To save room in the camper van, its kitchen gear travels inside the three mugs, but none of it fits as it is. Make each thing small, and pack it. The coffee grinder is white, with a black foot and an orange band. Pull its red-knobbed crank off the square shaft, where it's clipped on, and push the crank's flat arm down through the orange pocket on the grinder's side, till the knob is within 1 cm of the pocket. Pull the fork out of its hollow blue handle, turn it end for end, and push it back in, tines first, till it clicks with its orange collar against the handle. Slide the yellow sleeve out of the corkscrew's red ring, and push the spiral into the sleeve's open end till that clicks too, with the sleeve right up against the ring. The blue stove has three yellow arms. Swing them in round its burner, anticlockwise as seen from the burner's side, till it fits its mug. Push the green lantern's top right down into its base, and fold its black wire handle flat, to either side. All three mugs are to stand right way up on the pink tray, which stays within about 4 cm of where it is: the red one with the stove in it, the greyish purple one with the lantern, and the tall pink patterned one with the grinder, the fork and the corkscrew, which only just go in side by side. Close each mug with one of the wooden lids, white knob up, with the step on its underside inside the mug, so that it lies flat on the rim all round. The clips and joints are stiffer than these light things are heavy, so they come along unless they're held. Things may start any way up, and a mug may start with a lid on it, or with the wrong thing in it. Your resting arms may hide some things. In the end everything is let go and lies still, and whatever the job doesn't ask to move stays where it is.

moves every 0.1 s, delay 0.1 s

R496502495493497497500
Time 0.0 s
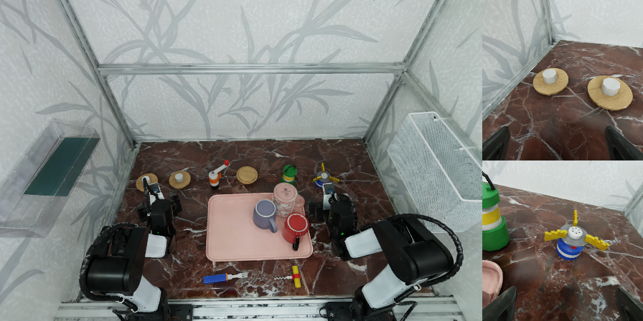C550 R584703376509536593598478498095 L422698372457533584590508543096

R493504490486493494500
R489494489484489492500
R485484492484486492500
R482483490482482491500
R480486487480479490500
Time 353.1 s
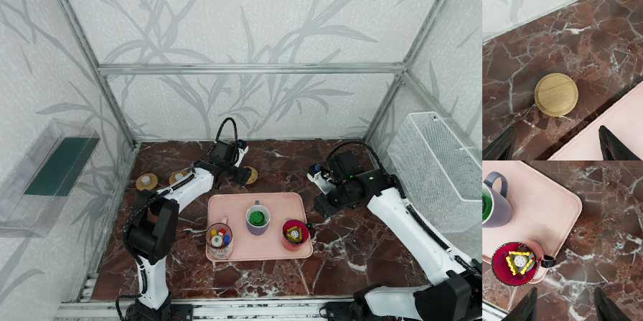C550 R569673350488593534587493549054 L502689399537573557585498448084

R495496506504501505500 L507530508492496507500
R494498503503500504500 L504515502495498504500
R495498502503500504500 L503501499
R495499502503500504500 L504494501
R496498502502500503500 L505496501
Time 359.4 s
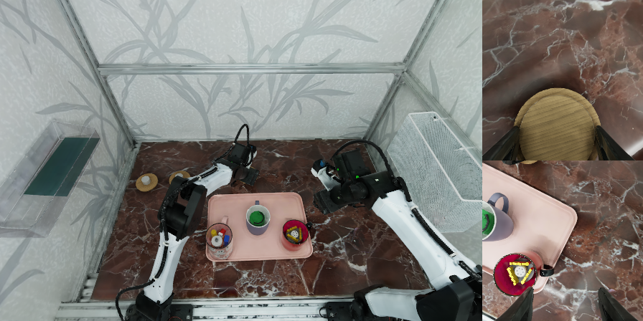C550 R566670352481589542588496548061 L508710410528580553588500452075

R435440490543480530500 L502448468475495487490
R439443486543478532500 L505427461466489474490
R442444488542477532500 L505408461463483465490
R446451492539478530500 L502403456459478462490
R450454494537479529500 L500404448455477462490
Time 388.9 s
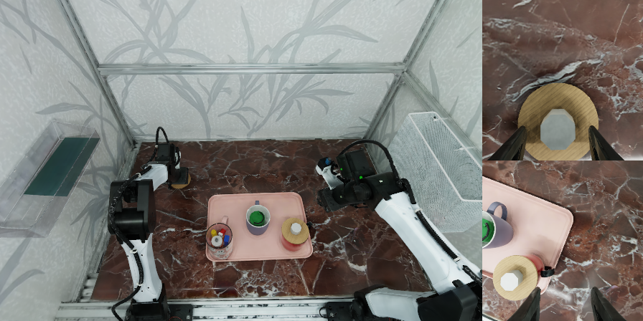C550 R569670352483589542592499538047 L435712405500587549600500500063

L501505506
L501502505
L501500503
L501498503
L501498502
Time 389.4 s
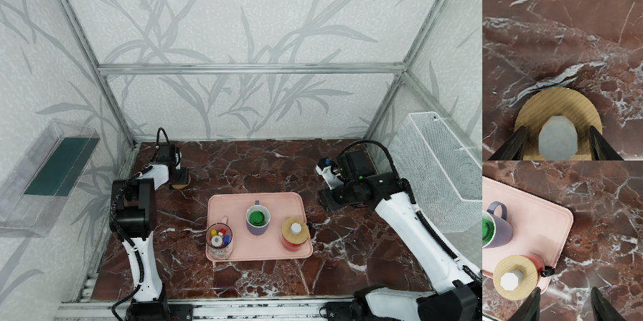C550 R569670352483589542592499538047 L435714407500587550600500501063

L501499502
L501499502
L501499502
hold
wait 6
L500500499499500500460
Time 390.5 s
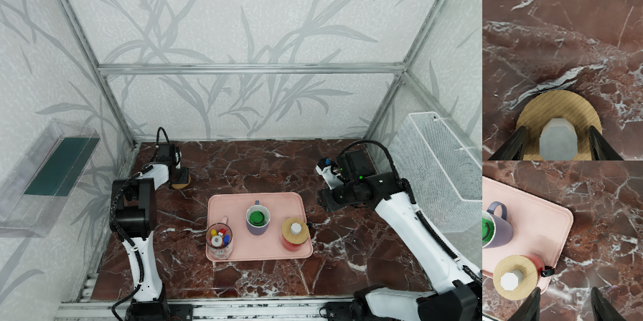C550 R569670352483589542592499538047 L435714407500586550600500501063

L500500500499500500460
L500500499499500500460
L500501498499500500469
L501500498499500500469
L501500498499500500469
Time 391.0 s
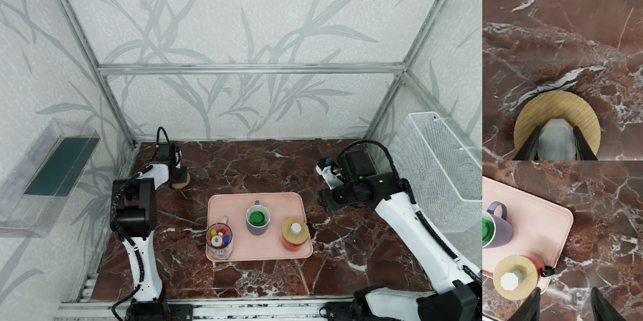C550 R569670352483589542592499538047 L435714408500586550600500501032

L500488493497500500490
L500476488494500500490
L503457485493505500490
L507440484494510500490
L518421481499518500490
L530411476502525500490
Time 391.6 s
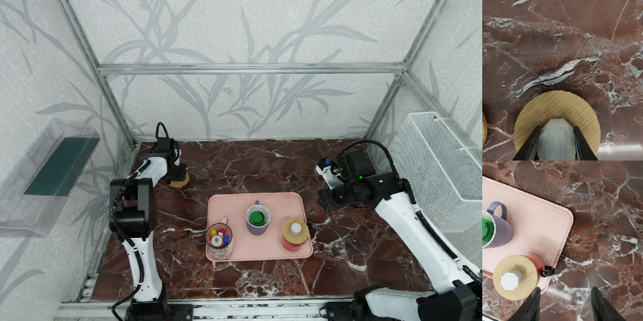C550 R569670352483589542592499538047 L435709405500591542600501499032

L545421464502530499490
L558434455501533499490
L568456445499535499490
L570470440498534500490
L569483437498533500490
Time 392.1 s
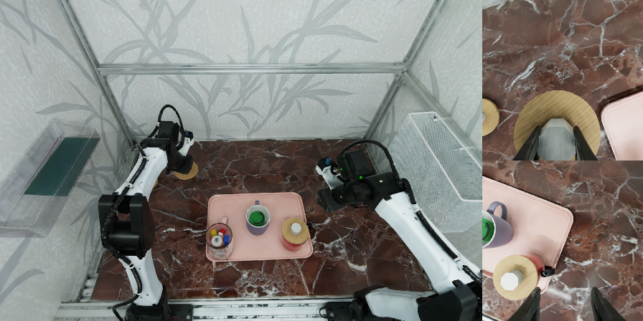C550 R569670352483589542592499538047 L452681394513590542594503465032

L567490436498531500490
L565495438499529499490
L564497440500527499490
L563500442500525498490
L562502444500523498490
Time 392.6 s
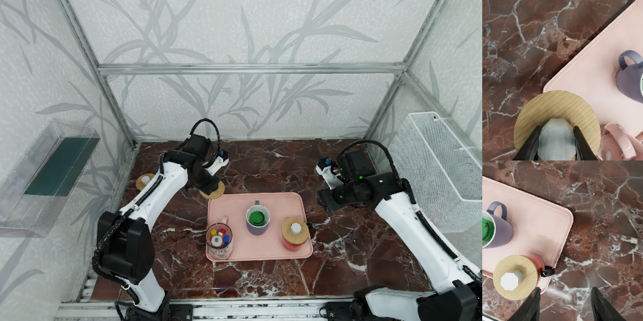C550 R569670352483589542592499538047 L479680371525592531574502433032

L557505448501520498490
L552507452501518498490
L544508459501513498490
L537508466502510497490
L522503480503505497490
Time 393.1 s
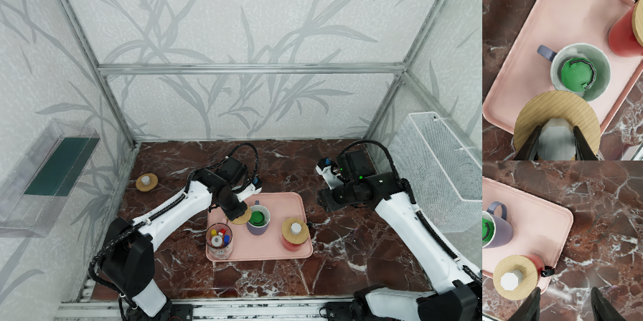C550 R569670352483589542592499538047 L501685350531593520553501415032

L510498491503501497490
L503492499503499496490
L500492501503499496490
L500492500503500497490
L499492499502500497490
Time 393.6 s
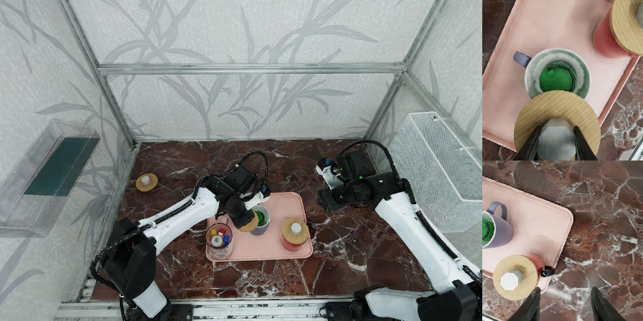C550 R569670352483589542592499538047 L506687347531593519550501413032

L499493499502500497490
L500496499
hold
hold
hold
